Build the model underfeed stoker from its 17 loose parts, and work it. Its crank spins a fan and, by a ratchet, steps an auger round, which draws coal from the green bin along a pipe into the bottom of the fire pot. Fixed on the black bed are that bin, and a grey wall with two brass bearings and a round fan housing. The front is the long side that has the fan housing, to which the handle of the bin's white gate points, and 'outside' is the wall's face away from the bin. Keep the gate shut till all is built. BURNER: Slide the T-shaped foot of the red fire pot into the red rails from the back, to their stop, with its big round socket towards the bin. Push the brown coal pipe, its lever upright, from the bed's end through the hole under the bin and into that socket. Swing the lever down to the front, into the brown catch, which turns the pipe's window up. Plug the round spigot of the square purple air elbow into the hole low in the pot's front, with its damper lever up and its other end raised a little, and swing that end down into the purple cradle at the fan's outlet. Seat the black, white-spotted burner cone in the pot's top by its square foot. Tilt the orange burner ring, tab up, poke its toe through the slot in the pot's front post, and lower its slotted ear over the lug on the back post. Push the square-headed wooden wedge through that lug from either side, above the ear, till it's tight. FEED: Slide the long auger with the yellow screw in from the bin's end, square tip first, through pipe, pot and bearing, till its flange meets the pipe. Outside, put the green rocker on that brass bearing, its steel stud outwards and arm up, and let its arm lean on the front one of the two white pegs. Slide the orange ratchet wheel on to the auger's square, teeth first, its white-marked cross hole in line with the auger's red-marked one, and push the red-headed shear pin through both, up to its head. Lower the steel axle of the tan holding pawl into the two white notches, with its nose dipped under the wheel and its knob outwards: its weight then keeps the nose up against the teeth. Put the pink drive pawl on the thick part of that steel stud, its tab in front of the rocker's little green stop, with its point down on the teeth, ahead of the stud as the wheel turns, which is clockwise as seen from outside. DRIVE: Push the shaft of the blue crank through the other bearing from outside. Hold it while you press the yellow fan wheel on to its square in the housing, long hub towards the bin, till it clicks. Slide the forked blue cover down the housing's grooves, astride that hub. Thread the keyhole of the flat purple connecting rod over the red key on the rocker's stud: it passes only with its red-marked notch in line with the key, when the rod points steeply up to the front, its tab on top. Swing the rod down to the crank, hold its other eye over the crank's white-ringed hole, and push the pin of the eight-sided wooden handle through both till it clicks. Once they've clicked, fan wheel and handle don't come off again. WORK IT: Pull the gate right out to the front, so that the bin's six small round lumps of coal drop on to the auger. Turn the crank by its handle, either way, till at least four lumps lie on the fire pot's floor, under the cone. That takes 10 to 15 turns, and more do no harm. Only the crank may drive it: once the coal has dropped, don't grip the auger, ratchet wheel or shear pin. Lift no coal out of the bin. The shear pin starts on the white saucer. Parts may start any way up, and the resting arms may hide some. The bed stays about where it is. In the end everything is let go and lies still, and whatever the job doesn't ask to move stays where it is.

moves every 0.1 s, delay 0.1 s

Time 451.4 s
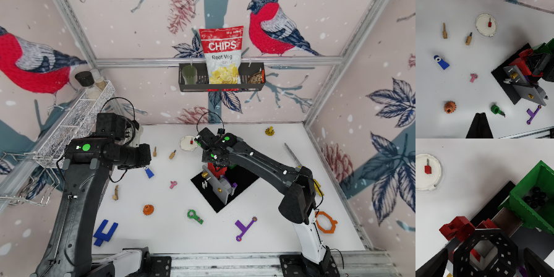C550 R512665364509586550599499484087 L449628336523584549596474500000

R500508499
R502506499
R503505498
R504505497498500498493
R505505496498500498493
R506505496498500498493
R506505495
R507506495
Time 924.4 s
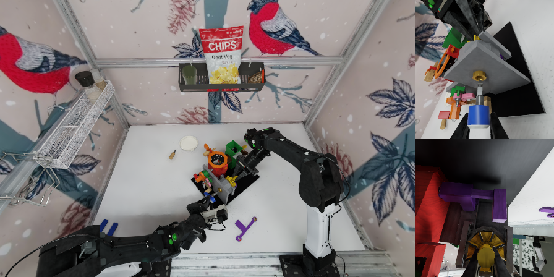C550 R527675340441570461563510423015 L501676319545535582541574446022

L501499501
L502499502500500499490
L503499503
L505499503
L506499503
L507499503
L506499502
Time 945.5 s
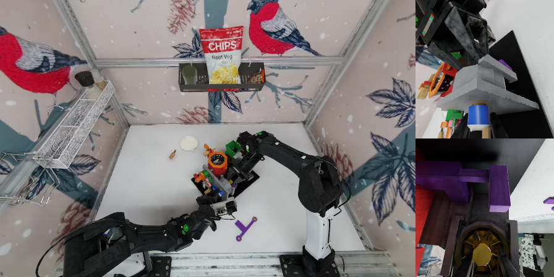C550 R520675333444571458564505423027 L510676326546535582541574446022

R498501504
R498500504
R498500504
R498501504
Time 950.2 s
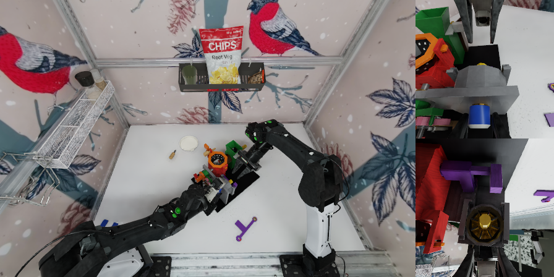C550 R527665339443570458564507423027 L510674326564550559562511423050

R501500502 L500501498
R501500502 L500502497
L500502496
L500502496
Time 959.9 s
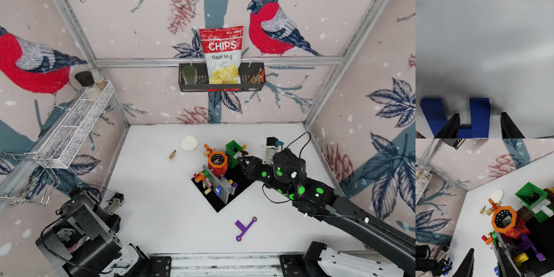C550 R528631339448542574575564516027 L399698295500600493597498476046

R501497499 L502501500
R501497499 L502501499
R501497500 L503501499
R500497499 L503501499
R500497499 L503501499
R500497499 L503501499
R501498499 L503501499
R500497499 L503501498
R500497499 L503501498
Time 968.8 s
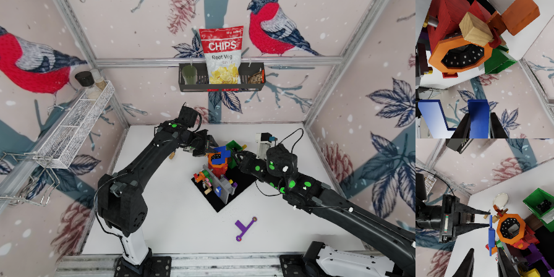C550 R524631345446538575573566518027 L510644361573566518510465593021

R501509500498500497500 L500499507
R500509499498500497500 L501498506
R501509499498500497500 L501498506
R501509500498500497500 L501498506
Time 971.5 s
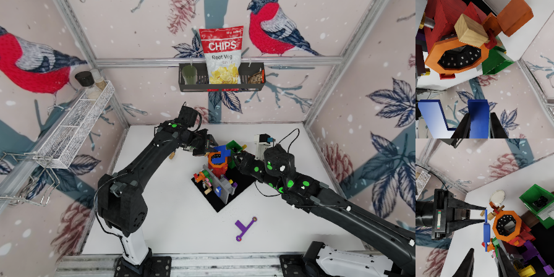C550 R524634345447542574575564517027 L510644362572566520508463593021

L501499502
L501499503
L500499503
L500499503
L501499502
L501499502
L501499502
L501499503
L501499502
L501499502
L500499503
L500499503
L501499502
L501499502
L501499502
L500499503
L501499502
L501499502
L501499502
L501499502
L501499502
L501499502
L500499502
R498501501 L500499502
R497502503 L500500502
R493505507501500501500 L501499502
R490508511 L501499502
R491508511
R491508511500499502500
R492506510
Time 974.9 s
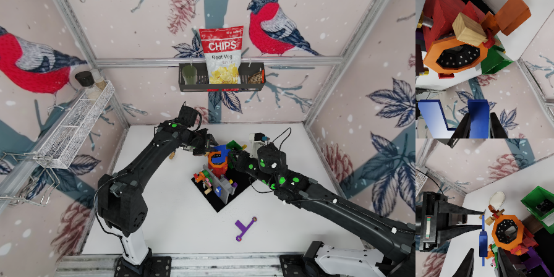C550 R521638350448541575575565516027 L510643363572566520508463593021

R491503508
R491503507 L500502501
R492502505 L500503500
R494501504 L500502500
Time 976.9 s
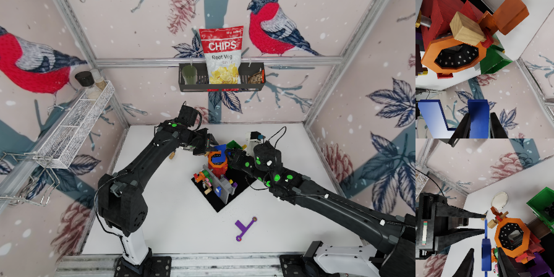C550 R518638352446540574573566518027 L510643363572566520508463592021

R500502500500500500472
R500502500500500500489
R500502499500500500491
R500502499500500500491
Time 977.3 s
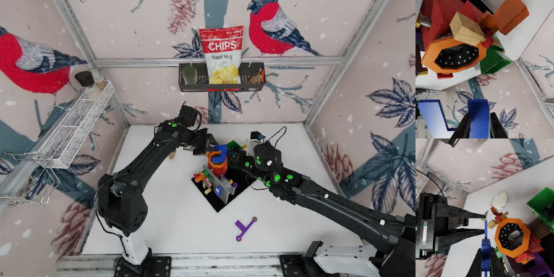C550 R518638352446540574573566518009 L510643363572566520508463592021

R500502500500500500491
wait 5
L500501500499500500514
L500501500499500500512
L500501499499500500510
R500503499
R501504498
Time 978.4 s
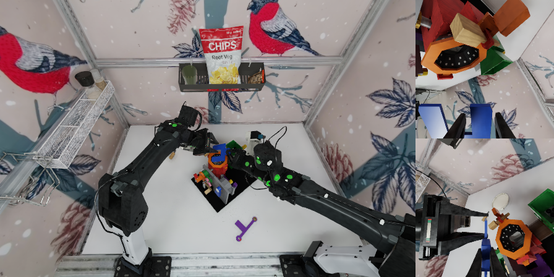C550 R518638353446539575573566518009 L510644363572566520508463593032

R501504498
R501504498
R501504498
R501504498
R501504498
R501504498
R501504498
R501503499
R500502499
R500502499
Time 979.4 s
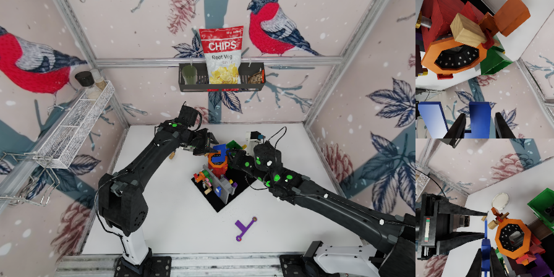C550 R518638352446539575573566518009 L510644363572566520508464593032

R500502499
R500502499
R501502499
R501502499
R501502499
R500502499
R501502499
R501502499
R500502499 L497489497502501499500
L493479493503502498500
R501502499 L486472491503503498500
L480464490505502498500
L473460489508503500500
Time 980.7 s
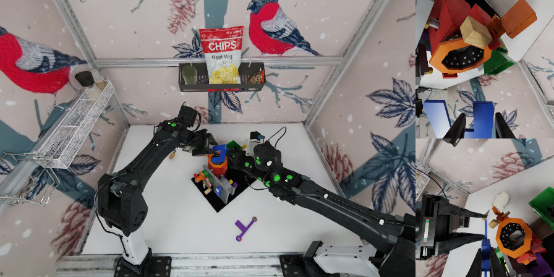C550 R518638352445539574573566519009 L508643361572567517509466594032

L470461488512504503500
R502499499499500497491 L468473486515507507500
R502497498499499494491 L467486484517509510500
R500494495499496488491 L466492485519511513500
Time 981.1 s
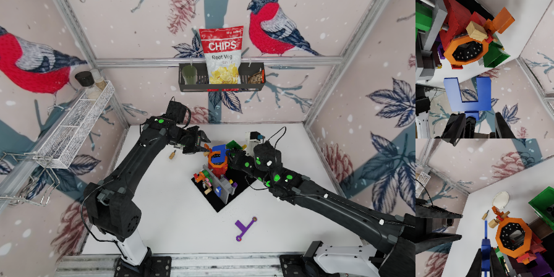C550 R518639352445540573573566518009 L501636358571567520512459591032

R498488492499494484491 L465496486521511515500
R499485490500492479491 L465494489523512517500
R502492488499492476491 L465493489524513517500
R503501483497490473491 L465491490524514518500
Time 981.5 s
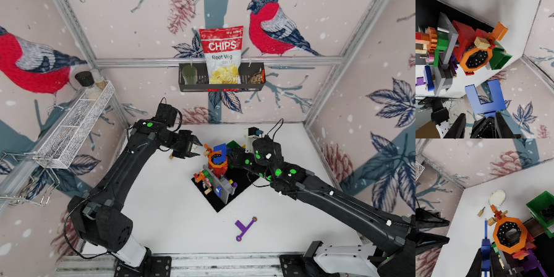C550 R518635351448547571580556522009 L492635353566571524527448581032

R505507481496489471491 L464492490523514519500
R505508480495488471491 L464493490522514520500
R505508479496487472491 L464493489521514520500
R506508478496486472491 L463493488521514521500
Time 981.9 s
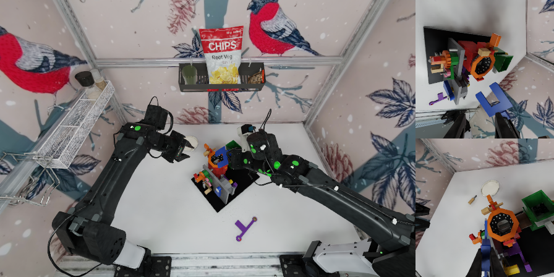C550 R518634347453560564588537530009 L484633349559575530544439565032

R506508478496485473491 L463493488520515521500
R507507478495485473491 L463493488519515522500
R507507478495484474491 L463493489518515522500
R507509479495484474491 L464493488517516523500
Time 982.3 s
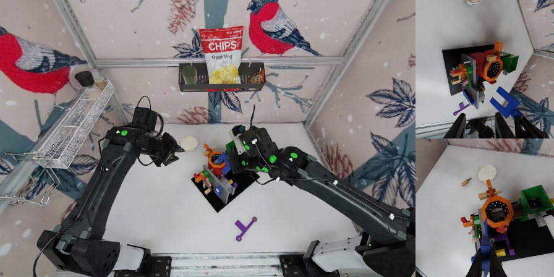C550 R518635342461574555589515543009 L473632345550579536564439546032

R508512479495483475491 L463493487517516524500
R508515482495485477491 L463491487516516524500
R508517485495487480491 L463489487516516525500
R508515488498491486491 L463486488516516526500
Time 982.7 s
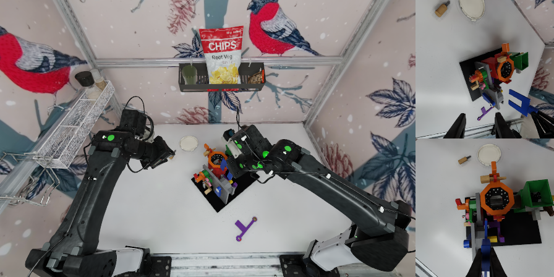C550 R519639338469583546583500555009 L464631340541582540580447528032

R508511490500493492491 L463483489516516526500
R507506491501496495491 L472484492513512520500
R505504493501497497491 L473484493512511519500
R503496495503498500491 L476485493511511518500
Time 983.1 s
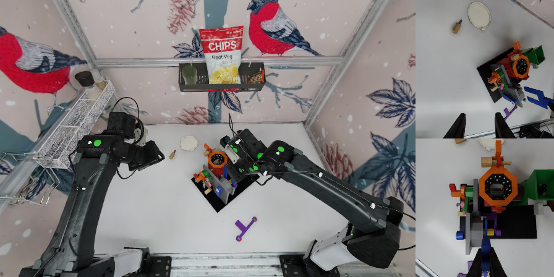C550 R520645337474587542580495559009 L456630337531584543591460513032

R502494496503499501491 L476486494510509517500
R502493496 L479486495509508515500
R502491496 L482486496508507513500
R500494497501499501491 L485487498507505510500
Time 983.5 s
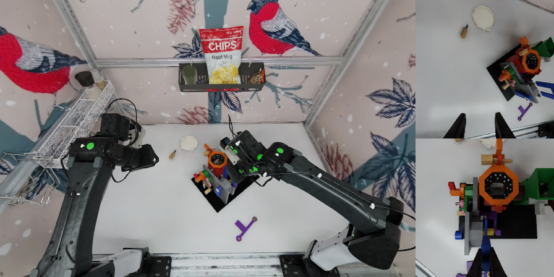C550 R520645337473587542580495560009 L452629335526586544595469504032

R499496498500499500491 L489487499507503508500
R499497498 L491487500507502506500
R499497498 L494489503506501504500
R499496498 L496491505506500503500
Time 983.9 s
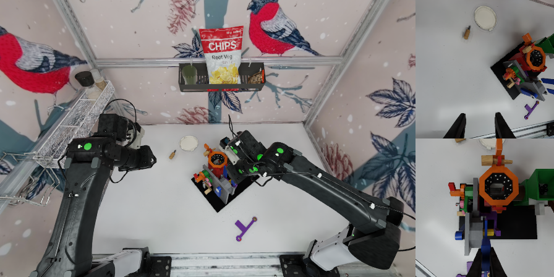C550 R520645337473586543580495560009 L450629334524586544596472501032

R499496498 L497492507505499502500
R499496498 L496492507505499502500
R499496498 L496492507505499502500
R499496498 L496492507505499503500
R499497498 L496493507505499503500
R499497498 L496493507505499503500
R499497498 L495492507505499503500
R499498498 L495492507505499503500
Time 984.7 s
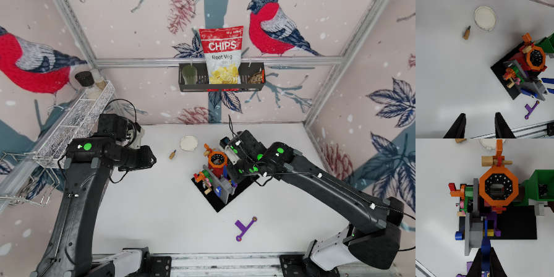C550 R520645337473586543580495560009 L450629334524586545596473501032

R499498498 L495492507505499502500
R499498498 L496493507505499502500
R499498498 L496492507505500503500
R500498498 L496493507505499503500
R500499498 L496493507505499503500
R500500498 L496492507505499503500
R500500498 L495492507505499503500
R500500498 L495492507505499503500
R499501498498500500491 L495492507505499502500
R499502498 L496492507505499502500
R499504498 L496492507505500503500
R499505498 L496493507505499503500
R499505498 L496492507505499503500
R499505498 L496493507505499503500
R499505498 L495493507505499503500
R499505498 L495492507505499502500
R499505499 L495492507505499502500
R499505499 L496492507505500503500
R499504499 L496493507505499503500
R500503499 L496493507505499503500
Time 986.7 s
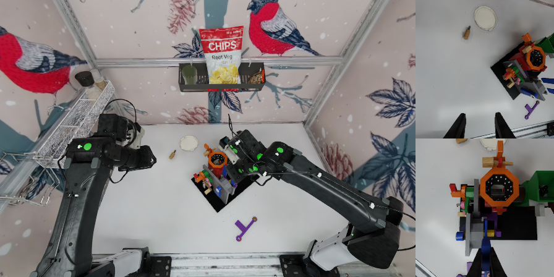C550 R520645337473586543580496560009 L450629334524586545596473501032

R500503499 L495493507505499503500
R500503499 L495492507505499503500
R500503499 L495492507505499503500
R500503499 L496492507505499503500
R500503499 L496492507505499502500
R500503499 L496492507505499502500
R500502499 L496492507505499502500
L496492507505499503500
L496492507505499503500
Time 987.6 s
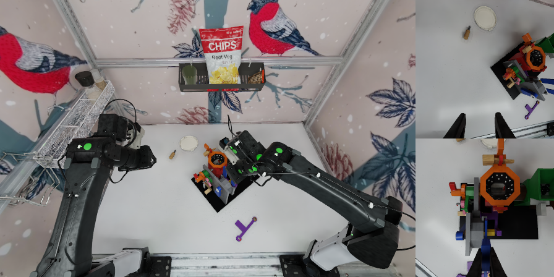C550 R520646336473587542580496560009 L450629334524586545596473501032

L495493507505499503500
L495492507505499503500
L496492507505499503500
L496492507505500503500
L496492507505499502500
L495492507505499502500
R500501500 L496492507505499502500
L496493507505499503500
R499502500 L496493507505499503500
L496492507505499503500
L495493507505499503500
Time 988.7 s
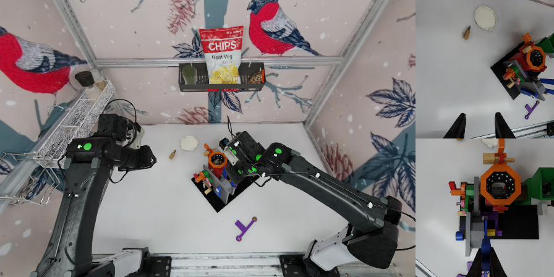C550 R520647336473587542580496560009 L450629334524586545596473501032

L495492507505499503500
L495492507505499502500
L496492507505499502500
L496492507505500503500
L496493507505499503500
L496493507505499503500
L495493507505499503500
L495492507505499503500
L495493507505499503500
L496492507505500503500
L496492507505499502500
L496492507505499502500
L496493507505499503500
L496493507505499503500
L496493507505499503500
L495492507505499503500
L495492507505499502500
L495492507505499502500
L496492507505500503500
L496493507505499503500
L496493507505499503500
L496493507505499503500
L495492507505499503500
L495493507505499503500
L495492507505499502500
L496492507505499502500
R501500500 L496492507505499503500
R501501500 L496493507505499503500
L495493507505499503500
L495492507505499503500
L496492507505499502500
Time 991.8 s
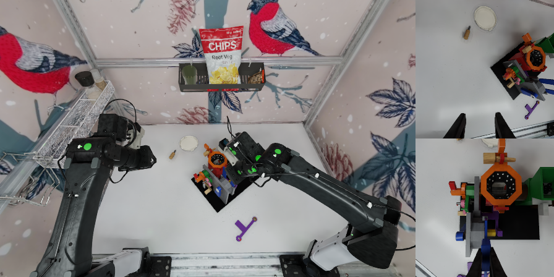C550 R520647336473587542580496560009 L450629334524586545596473501032

L496492507505500503500
L496492507505499503500
L496493507505499503500
L496492507505499503500
L495492507505499502500
L495492507505499502500
L496492507505499502500
L496493507505499503500
L496493507505499503500
L495493507505499503500
L495493507505499503500
L495492507505499503500
L496492507505499503500
L496492507505499502500
L496492507505499502500
L496492507505499502500
L496493507505499503500
L496493507505499503500
L495493507505499503500
L495492507505499503500
L496492507505499503500
L496492507505500503500
L496492507505499502500
L495492507505499502500
L496493507505499503500
L496493507505499503500
R500501500499500500509 L496493507505499503500
L495492507505499503500
R500503500 L495492507505499502500
R499505499 L496492507505499502500
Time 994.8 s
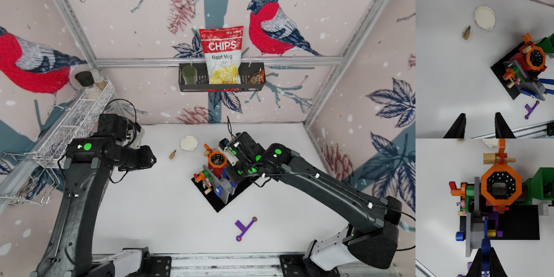C550 R520647336473587542580496560010 L450629334524586545596473501032

R499507499 L496492507505500503500
R499507500 L496492507505499503500
R499506501 L496493507505499503500
R499505500 L496493507505499503500
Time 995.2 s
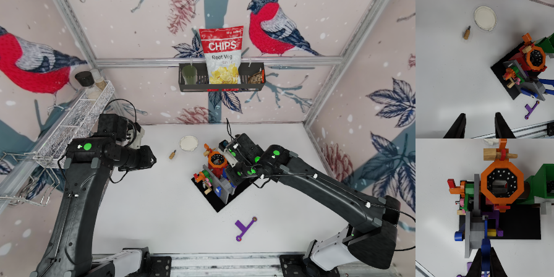C550 R520649336474587541580496560010 L450629334524586545596473501032

R499506500 L495492507505499503500
R499506500 L495492507505499502500
R499506500 L495492507505499502500
R499505500 L496492507505500503500
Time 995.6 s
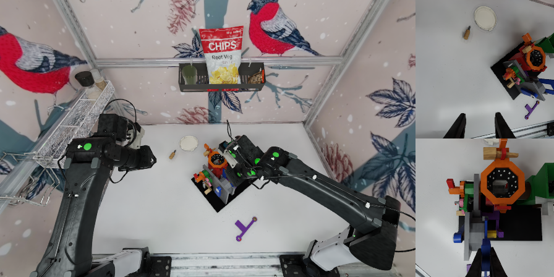C550 R520651336473587542580496560010 L450629334524586545596473501032

R499504500 L496493507505499503500
R499502500 L496493507505499503500
L495493507505499503500
L495493507505499503500
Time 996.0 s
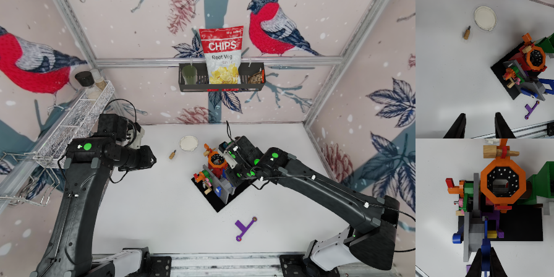C550 R520651336473587541580496560010 L450629334524586545596473501032

L495492507505499503500
L496492507505500502500
L496492507505499502500
L496493507505499503500
L496493507505499503500
L496493507505499503500
L495492507505499503500
L495492507505499502500
L495492507505499502500
L496492507505500503500
R499503500 L496493507505499503500
R499506500 L496492507505499503500
R500510500 L495493507505499503500
R500514500 L495493507505499503500
R500515500 L495492507505499503500
R500514500 L496493507505500503500
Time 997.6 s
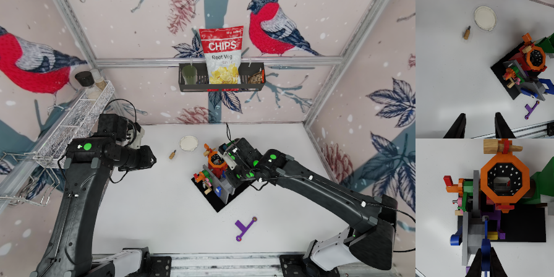C550 R520655336473587541580496560010 L450629334524586545596473501032

R500513500 L496492507505500502500
R500511500 L496492507505499502500
R500507499 L496493507505499503500
R501505499 L496493507505499503500
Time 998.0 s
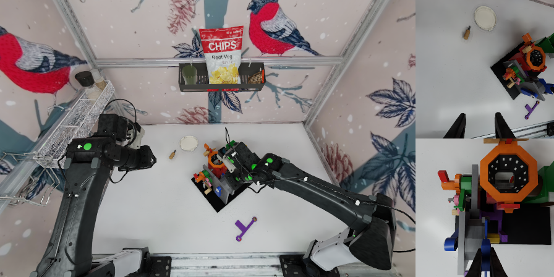C550 R520660336473588540579496561010 L450629334524586545596473501032

R501505500 L496493507505499503500
R501506500 L495492507505499503500
R501504499 L495492507505499503500
R501504499 L495492507505499502500
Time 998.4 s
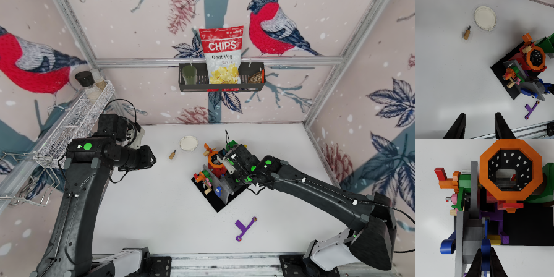C550 R520662336473587540580497561010 L450629334524586545596473501032

R501505500 L496492507505499502500
R501504500 L496492507505500503500
R501504499 L496493507505499503500
R501504499 L496493507505499503500
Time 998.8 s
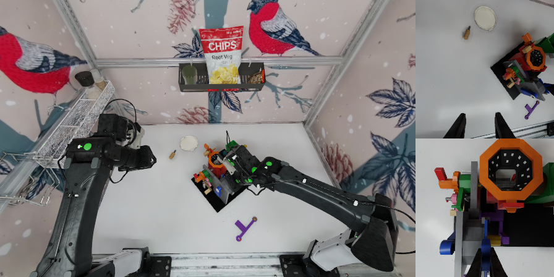C550 R520663336472587541580497561010 L450629334524586545596473501032

R501504500 L496492507505499503500
R501504500 L495492507505499503500
R500504500 L495493507505499503500
R500504500 L495492507505499502500
R500504499 L496492507505499502500
R501504500 L496492507505500503500
R501504500 L496493507505499503500
R501504500 L496493507505499503500
R500504500 L496493507505499503500
R500504500 L495492507505499503500
R500502500 L495492507505499502500
R500500500 L495492507505499502500
R500500500500500500530 L496492507505500503500
R500500500500500500530 L496493507505499503500
R501500501500500500518 L496493507505499503500
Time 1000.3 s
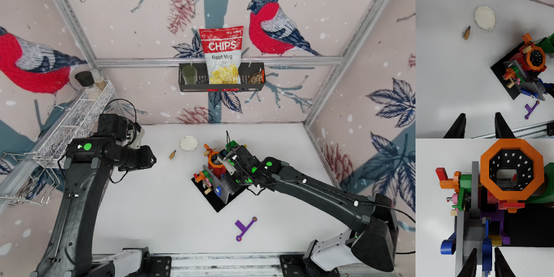C550 R519662336471587541579498561030 L450629334524586545596473501032

L496492507505499503500
R502501501 L495492507505499503500
R503501502 L495492507505499503500
R503501502 L495492507505499502500
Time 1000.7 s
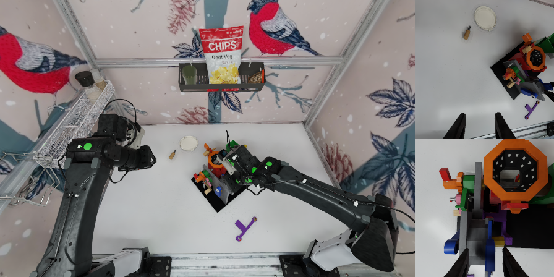C550 R519663336470587540579499561039 L450629334524586545596473501032

R504501502 L496492507505499502500
R504501502 L496492507505500503500
R504501502 L496493507505499503500
R504501502501501498500 L495492507505499503500
R504501502501501498500 L496493507505499503500
R504501502 L495492507505499503500
R503501501 L496492507505499503500
R503501501 L496492507505499502500
R503501501 L496492507505499502500
R503501501 L495492507505499502500
R503501501 L496493507505499503500
R502500501 L496493507505499503500
R502500501 L496493507505499503500
L495492507505499503500
L495492507505499503500
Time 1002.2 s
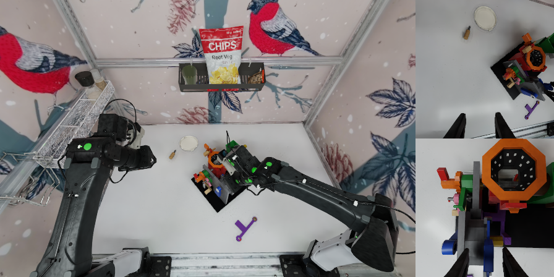C550 R519663336471587540579498561039 L450629334524586545596472501032

L497494505504500502500
L500498502501500500500
L501500500500500500500
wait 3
L499499501
L499499501
L499499501
L499500501
L499499501
L499499501
L499499502
L499499502
L499499501
L499499501
L499499501
R501489498501501501500 L499499501
R503479496503501502500 L499499501
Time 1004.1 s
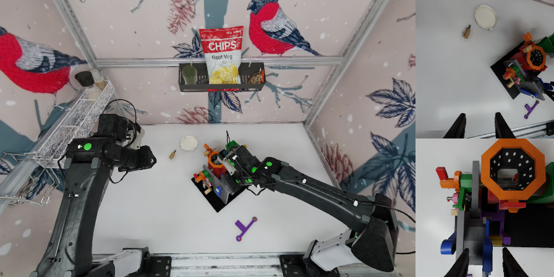C550 R520663336472587540579498561039 L450629334524586544596472501032

R506471492503501502500 L499499501
R507464490503502503500 L499499501
R507462490501502504500 L499499501
R506464489499502505500 L499499501
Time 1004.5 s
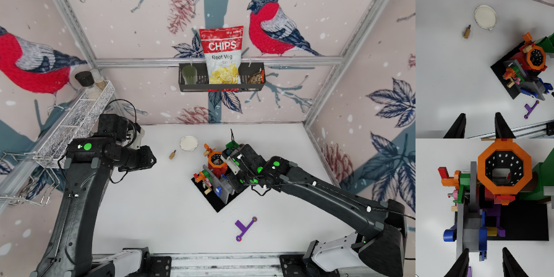C550 R523655334472586543580497560039 L450629334524586544596472501032

R505473493497504509500 L499499501
R504481498495506513500
R502486504493508518500
R501489508492510521500
